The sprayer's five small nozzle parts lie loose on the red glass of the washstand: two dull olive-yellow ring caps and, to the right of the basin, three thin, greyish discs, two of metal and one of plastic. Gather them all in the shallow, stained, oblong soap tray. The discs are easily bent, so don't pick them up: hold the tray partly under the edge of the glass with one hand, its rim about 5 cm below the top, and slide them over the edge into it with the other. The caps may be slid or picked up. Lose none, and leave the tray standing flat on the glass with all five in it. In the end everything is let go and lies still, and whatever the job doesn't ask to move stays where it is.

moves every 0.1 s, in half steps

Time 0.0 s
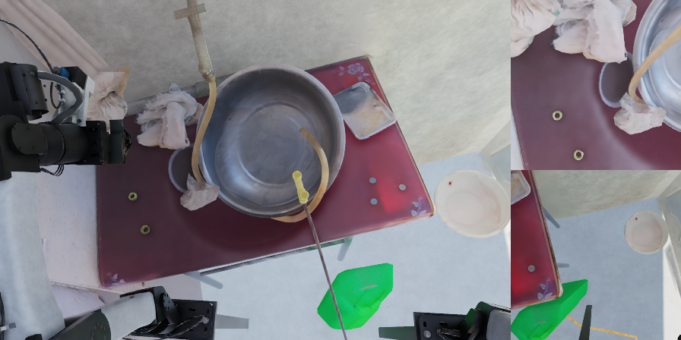C564 R593635319502587548600500497092 L417635330501587548600501496092

L530506506502506502495
L557512511505512507495
L577512514507516507500
L554502505507508505500
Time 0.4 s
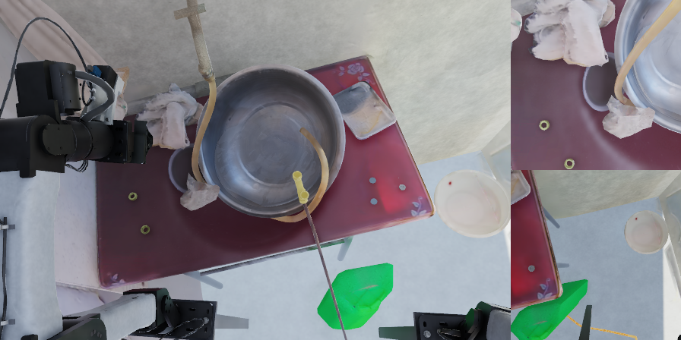C564 R593635319502587548600500497092 L426638333504588548599503486088

L550496502511506507494
L560498508513506508494
L573502509513510508500
L550500506509504505500
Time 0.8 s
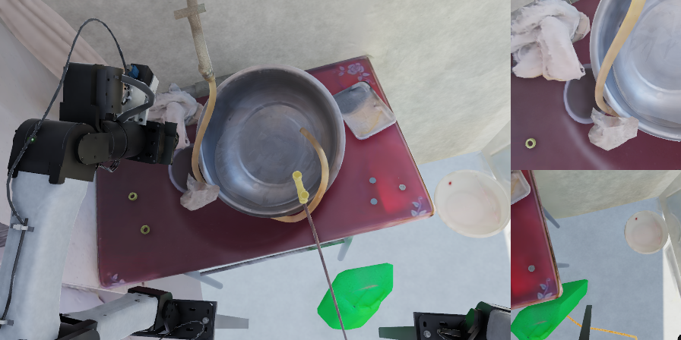C564 R593635319502587548600500497092 L438640334505586551597508477083

L548502506509504507494
L557504511511506507494
L573508515511510509500
L549508512507504507500
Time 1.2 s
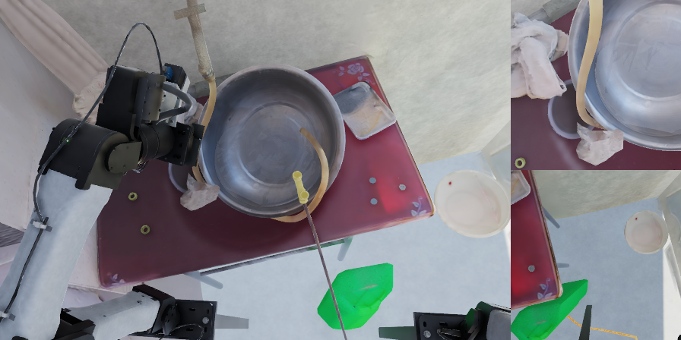C564 R593635319502587548600500497092 L450641336506583555594513470078

L549512514505504509494
L559510515507508509494
L576512520509512509500
L554508517507508507500
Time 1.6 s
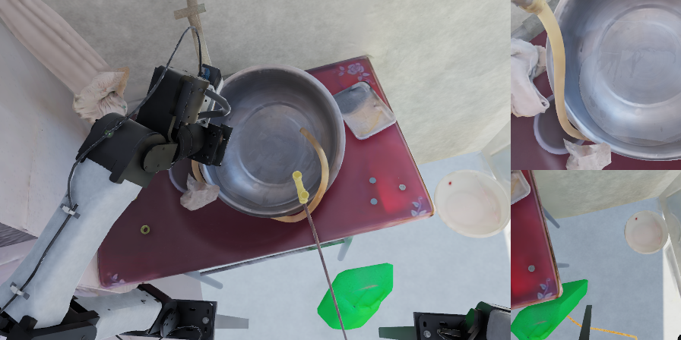C564 R593635319502587548600500497092 L461645337507583556591518462072

L552506517509506507494
L560502518511508505494
L576506520511512507500
L556502517509508505500
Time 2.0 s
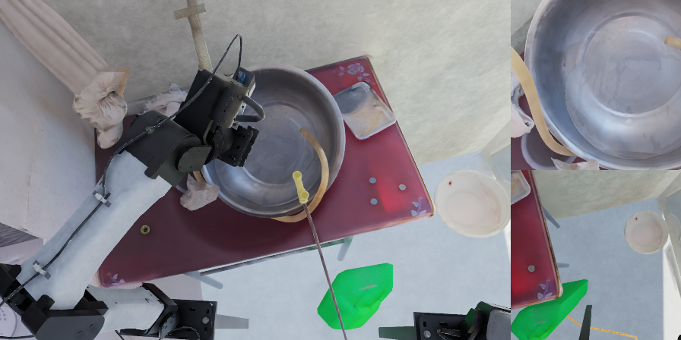C564 R593635319502587548600500497092 L471649339507582557586523455067

L558496519511508505494
L568486523514510504494
L584488525516514504500
L562486520514512504500
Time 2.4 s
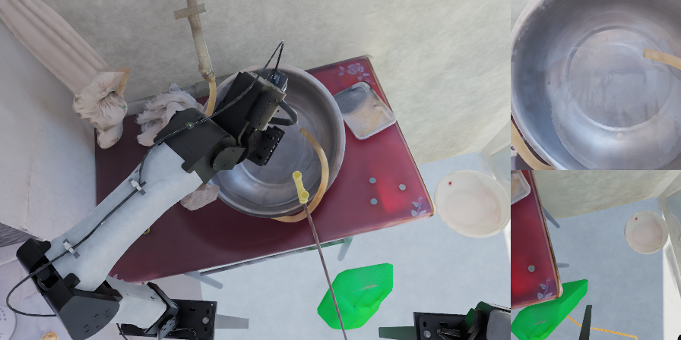C564 R593635319502587548600500497092 L482652341508581558582528450062

L560488520514512504494
L570486523516514504494
L586492525516518504500
L564494518511514505500
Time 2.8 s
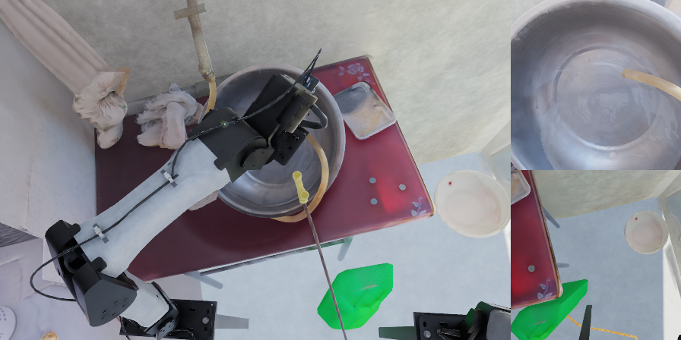C564 R593635319502587548600500497092 L493655343510579560576533444056

L562496520511514505495
L570492523514514504495
L586498525516518504500
L566498518512514503500
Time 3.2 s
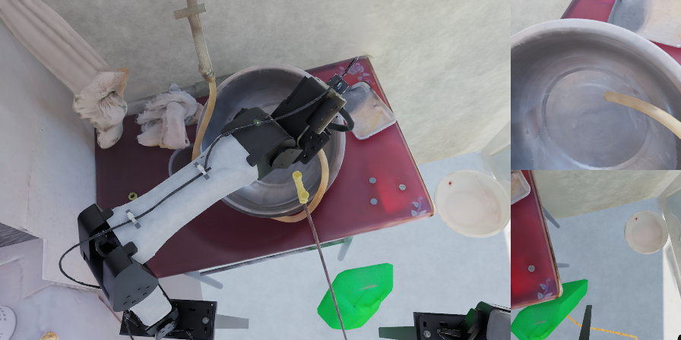C564 R593635319502587548600500497092 L504659346513578562570537439052

L562504518511514505500
L570502521514514504500
L584508523514518504500
L564506516509514505500
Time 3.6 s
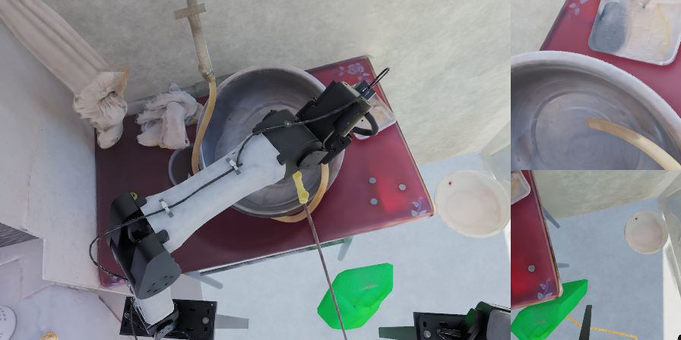C564 R593635319502587548600500497092 L514664348515576563564541435052

L560510518509514505493
L568510523514514504493
L580518522514516504500
L561516514509514505500
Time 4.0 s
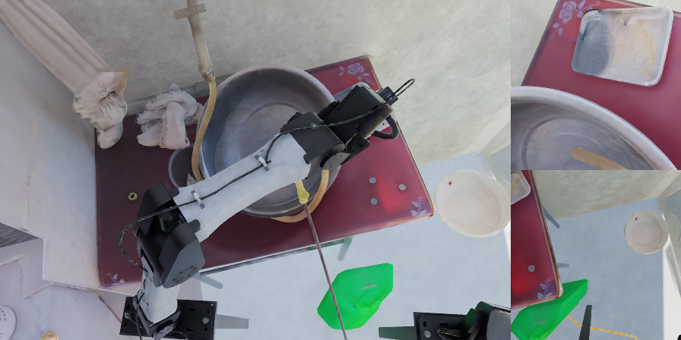C564 R593635319502587548600500497092 L523670350517575564557545431046

L557522515509514505500
L562520520512514502500
L572528521512514502500
L557526513510512503500
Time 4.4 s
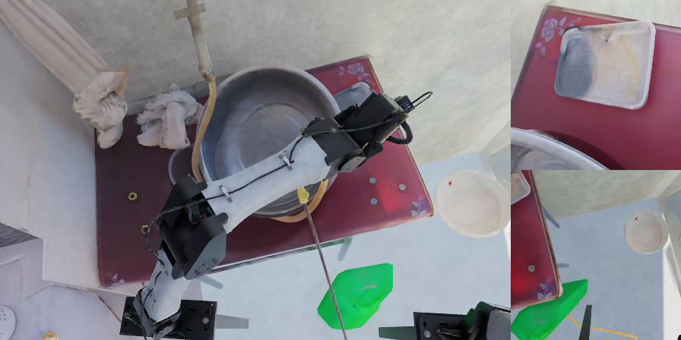C564 R593635319502587548600500497092 L531676352519574565552548429046

L557530513509512505500
L560528518510514503500
L568530521512514502500
L555526515510512503500
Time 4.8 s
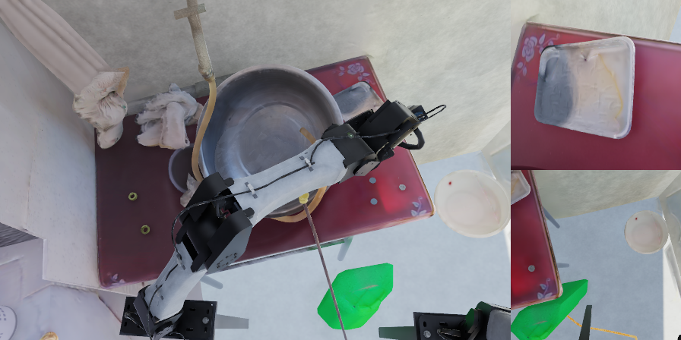C564 R593635319502587548600500497092 L539686355521573565544552427046

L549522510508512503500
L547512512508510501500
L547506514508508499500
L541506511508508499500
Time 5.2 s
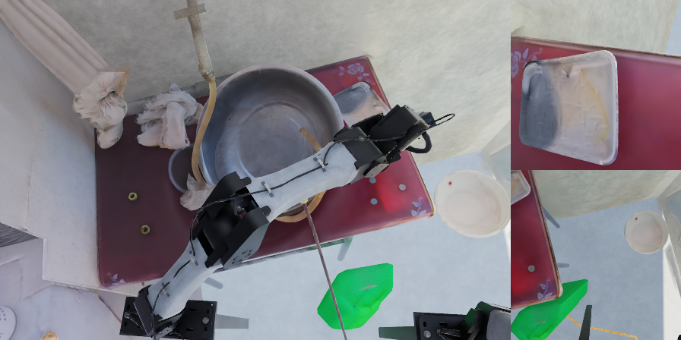C564 R593635319502587548600500497092 L544692356522573565539554426046

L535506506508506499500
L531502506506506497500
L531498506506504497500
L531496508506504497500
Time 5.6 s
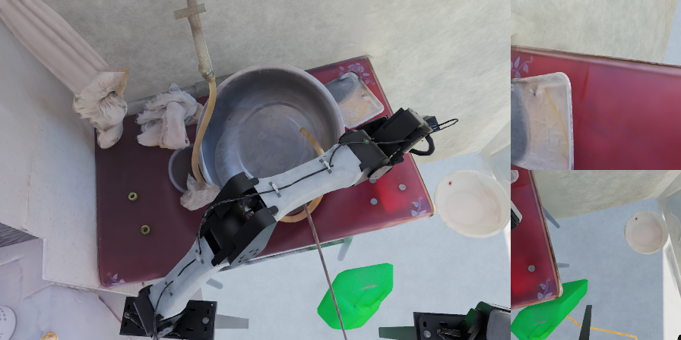C564 R593635319502587548600500497092 L547695357523572565537556425046

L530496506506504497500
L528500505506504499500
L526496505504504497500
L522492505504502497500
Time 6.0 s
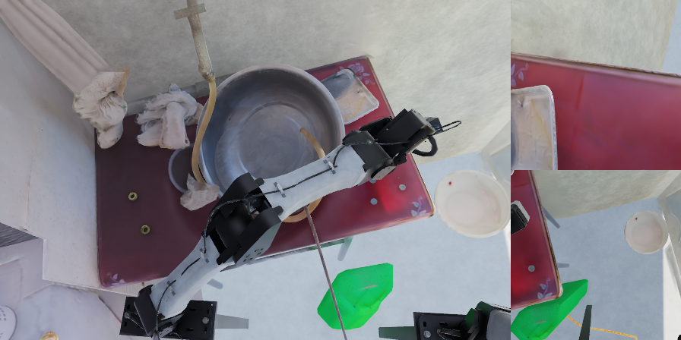C564 R593635319502587548600500497092 L549696357523572565535556425046

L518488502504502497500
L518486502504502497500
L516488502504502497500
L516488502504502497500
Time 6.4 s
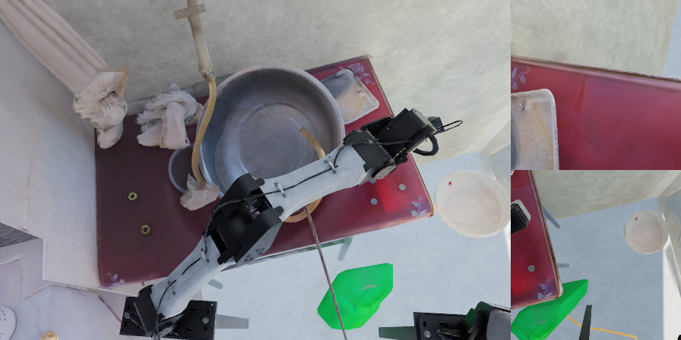C564 R593635319502587548600500497092 L549696358524572565535557425046

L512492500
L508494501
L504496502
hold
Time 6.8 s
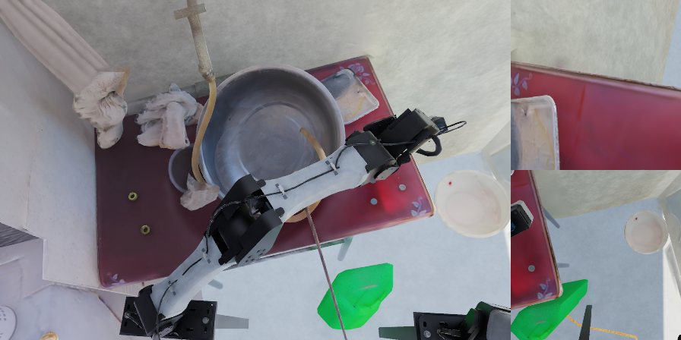C564 R593635319502587548600500497092 L551695357525571566535557426046

hold
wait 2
R491516523499508506487 L490500481
R482534546497516512487 L479500459
R478548564494524515493 L464504437495500505500
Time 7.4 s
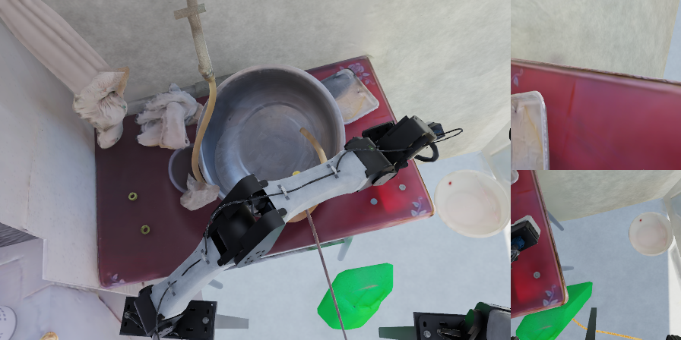C564 R591638324500588548600503495080 L549700354523572566533558425046

R486540547494522513500 L472476448
R486536545496526514487 L479444455501498492500
R484534550498530514487 L474436454503496490500
R478544564496532516494 L463446443501494492500
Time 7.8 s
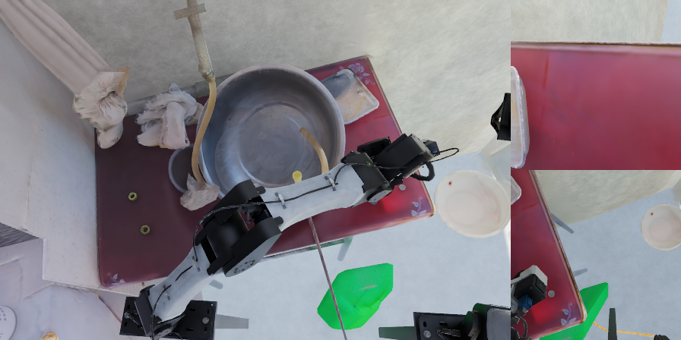C564 R587644333498588547598510485067 L546700346523573565531558424046

R486540545494526513500 L472456454501496494500
R486540545494528513487 L472462452499496494500
R482536550496530514487 L466466449499496494500
R474546563496532516494 L459464442501494496500
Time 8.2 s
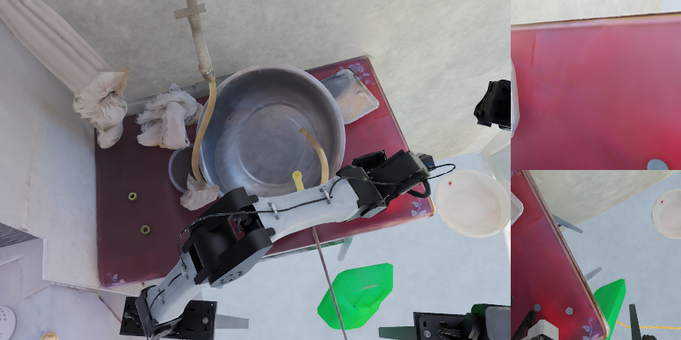C564 R583651341497590544595517473054 L542700338521574564530557424046

R482536546497526512500 L471460456501496494500
R482532546497526512488 L474460454501496492500
R477532552498528512488 L464466451501494494500
R470542565498532516494 L457468440499494496500
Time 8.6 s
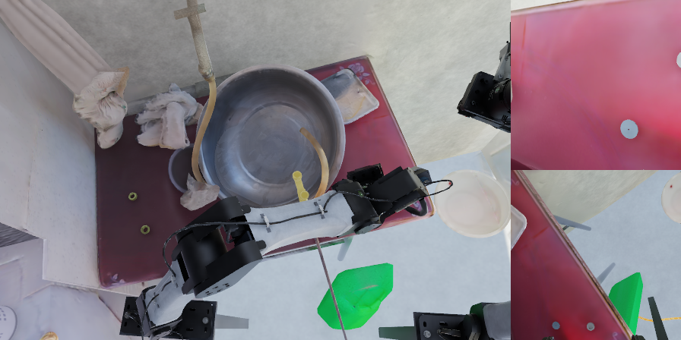C564 R579659348495591540590522462043 L538699330521574564529557423046

R480526550500526512500 L469468456501496494500
R480518550502528512488 L467468456501496494500
R472514559504528513488 L460472451499494496500
R463526572502530514495 L455472440499494496500
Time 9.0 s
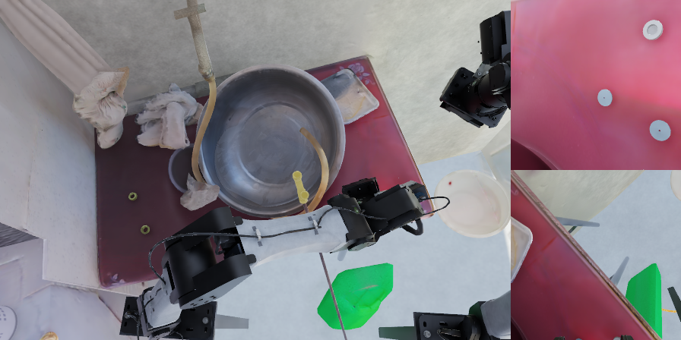C564 R574667355493592538583526450031 L535698323521575563529557423046

R475516557503524510500 L465470455499496496500
R473512555504526513490 L463472455499494496500
R466508560508530513489 L458476452498494498500
R453518571506532517494 L451480441498494498500
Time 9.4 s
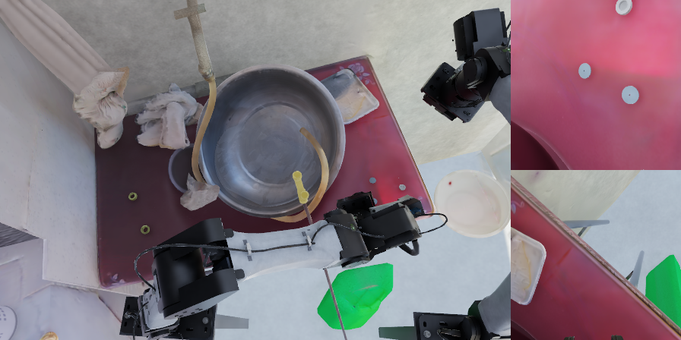C564 R568673362492593537575530441021 L532697315520575562528557423046

R465514552502524512500 L463478455501496496500
R463514550504526513492 L471476476501494494500
R455510555506528515492 L474478495501494496500
R442516561506530517500 L476480499501494496500
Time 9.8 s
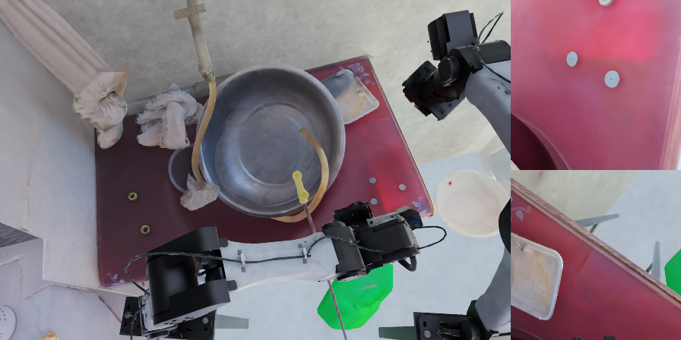C564 R561680368490593536565533432014 L530697311521575563529556423046

R456514547504524513500 L476480499
R454516543502526512494 L476480499
R448514548504528515494 L484482500
R441518553506530517500 L492488501
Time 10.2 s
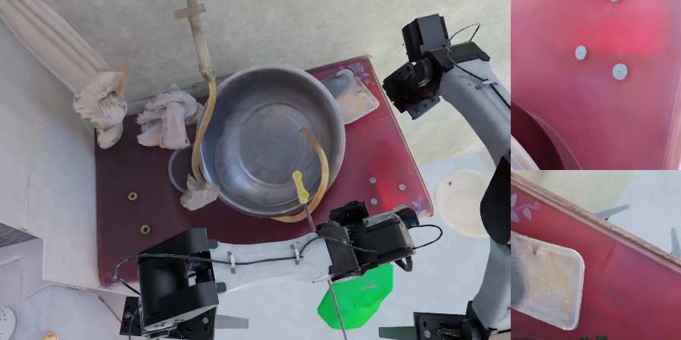C564 R553686373488593535555536424006 L528694310521575563531556423046

R452516542504524513500 L494500499
R461510537503522510494 L496504499
R465502540505520511494 L496504499
R467500540507520509500
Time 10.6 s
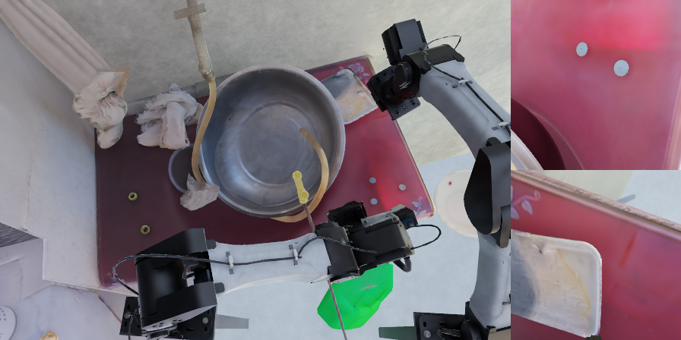C564 R546691376486593534545536418000 L528694310521575563531556423046

R467500536507516509500
R474500533507514507500
R478496531507512505500
R480494530505510505500
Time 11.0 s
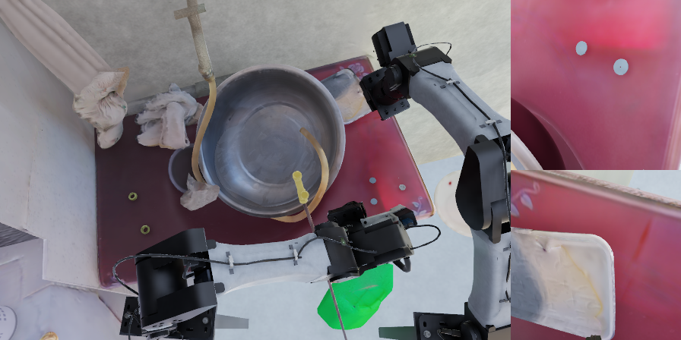C564 R543693377485593534540537416000 L527694310520575563531556423046

R482492530507510505500
R482494530507508505500
R482496528505508505500
R485494526506506503500
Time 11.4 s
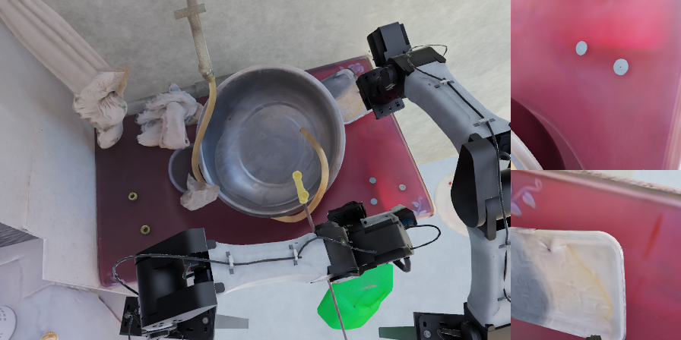C564 R541694379485593535535538414000 L527694310520575563531556423046

R487490523506504501500
R491486521508504501500
R493486521508502501500
R496486520506502501500
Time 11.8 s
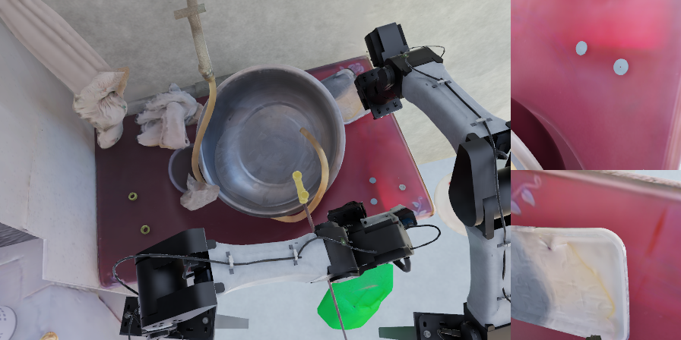C564 R540694379484592535534538414000 L527694310520575563531556423046

R496486520506502501500
R496490516506502499500
R499496508
R499500506
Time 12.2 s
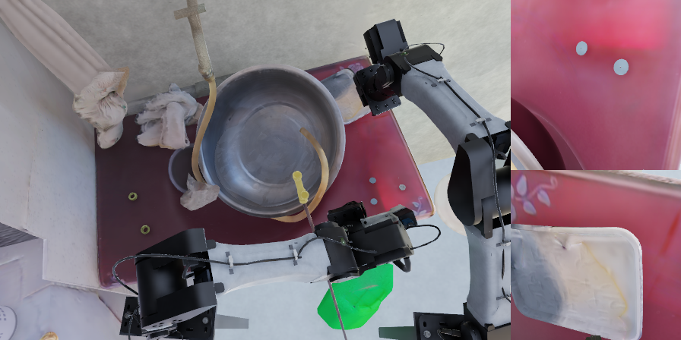C564 R539693381485592537534540415000 L527694310520575563531556423046

R501500504
hold
hold
hold
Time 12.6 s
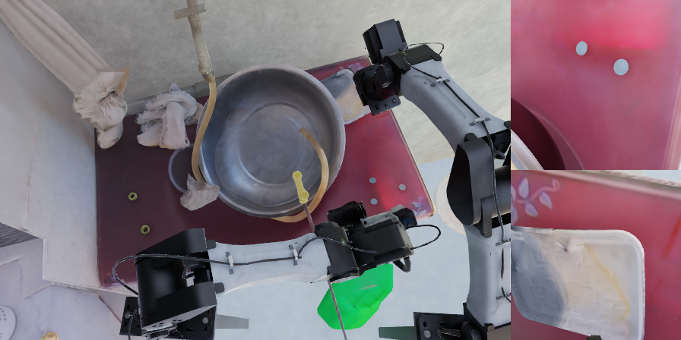C564 R540693382485592537534540415000 L527694310520575563531556423046

hold
R482518516500496502500
R463536534500492502500
R453550538498490500500
R462558527496492499500
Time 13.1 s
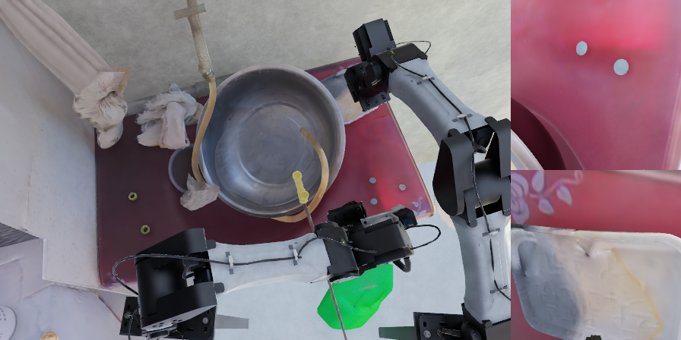C564 R534698388484591538536541416000 L527694310520575563531556423046

R476552517496494499500
R491540509
R497530506
R500522502
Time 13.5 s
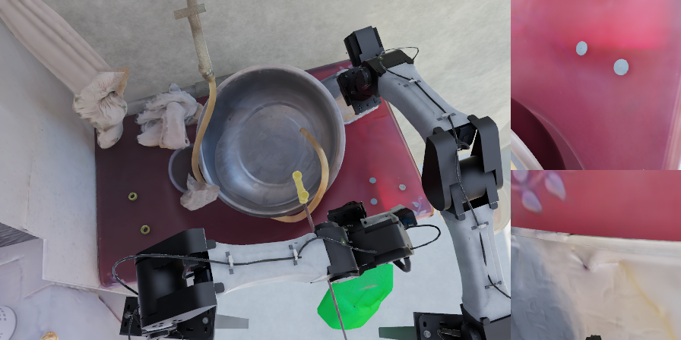C564 R532704390484591538537542417000 L527694310520575563531556423046

R503524494
R503532488
R504538484494498499500
R510542471490498499500
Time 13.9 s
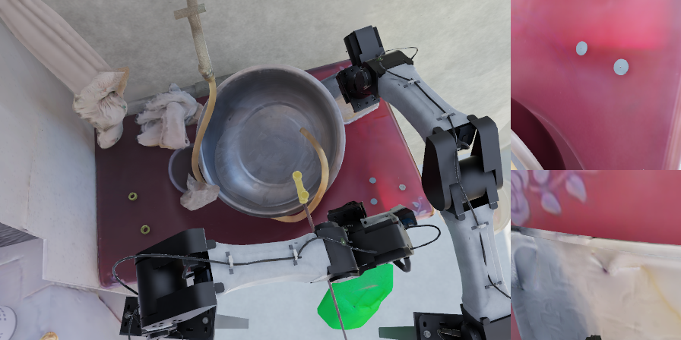C564 R531704392483589541536545418000 L527694310520575563531556423046

R515540460488498497500
R521528444488498497500
R527516433490498497500
R535516414486496496500
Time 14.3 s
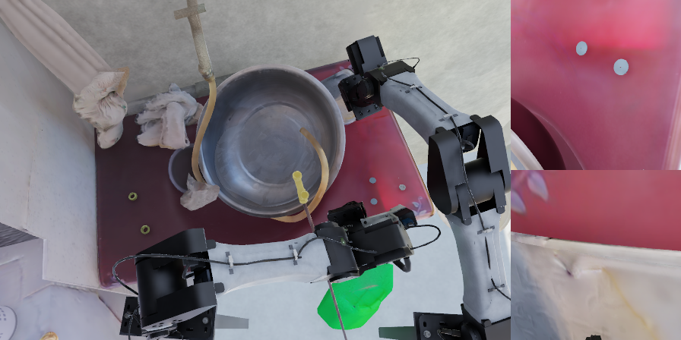C564 R533707387483590541536544418000 L527694310520575563531556423046

R538516406484496496500
R541516402484496496500
R545516401484498496500
R547516403486498496500
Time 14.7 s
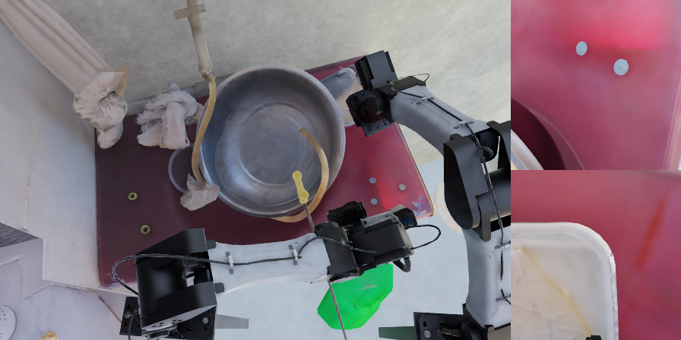C564 R537708375484591537537540416000 L527694310520575563531556423046

R546514409488498497500
R538502424492498497500
R535500430492498497500
R527478449494498499500
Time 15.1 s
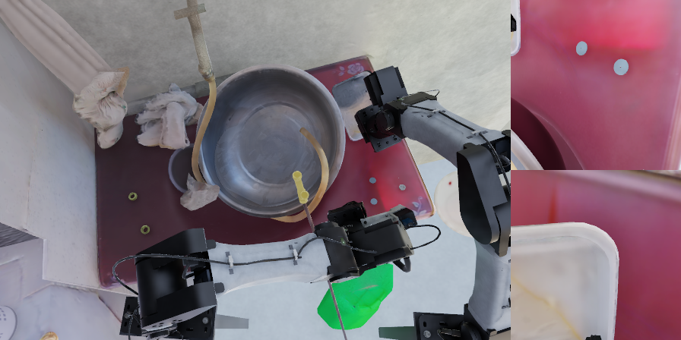C564 R541709366485593534538538415000 L527694310520575563531556423046

R523456465494498499500
R525428477
R527402491
R519406508510498503500
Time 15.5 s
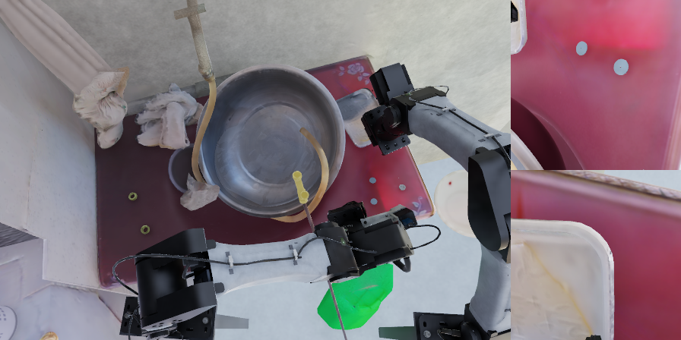C564 R545704361488595528538531413000 L527694310520575563531556423046

R539414509511498505500
R561428496506500503500
R582434486502504502500
R557440493
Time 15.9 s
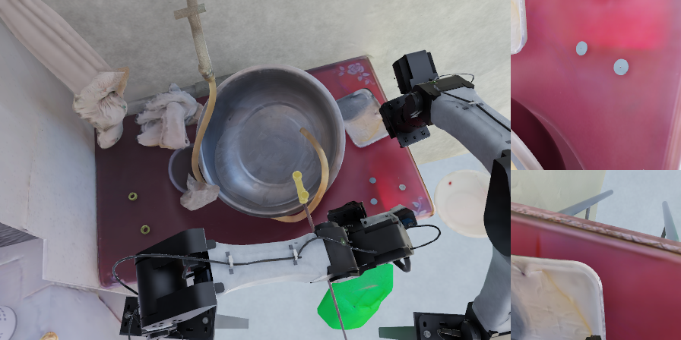C564 R555698361489595528535530411000 L527694310520575563531556423046

R554440491504500502500 L515500522
R559444483502498502500 L533502544
R576440485502500502500 L549502559
R557440493506500503500 L538512551
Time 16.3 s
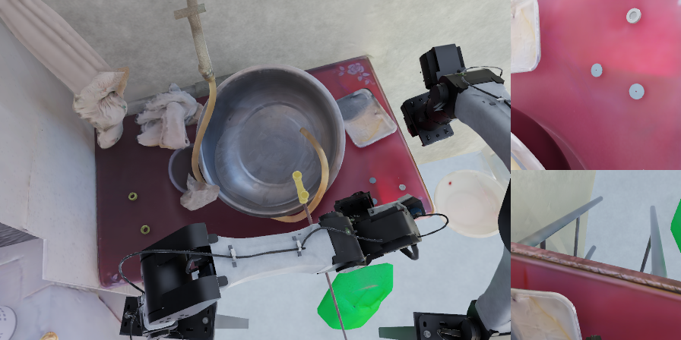C564 R565695359491597524532526409000 L532691315522573564533556424046

R555442493508500503500 L536528549497498506500
R560444489506500503500 L544530552495500505500
R577444483502502502500 L552528565496500503500
R558448491 L534528549495500505500
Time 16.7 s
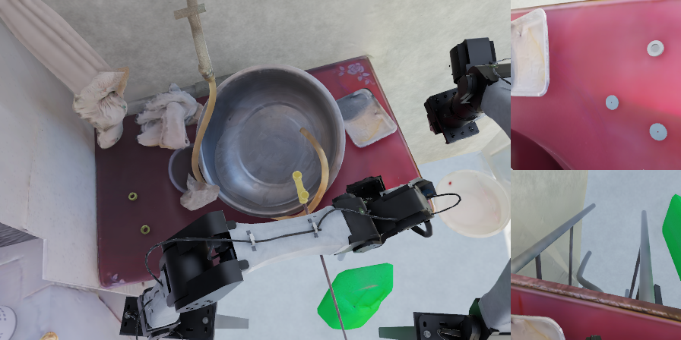C564 R576693357493597522528523407000 L538692324521573565534557425046

R556452491506498503500 L534528549495500505500
R562456486504498502500 L542528552495500505500
R572456485502500500500 L547530560
R558458489 L532534550
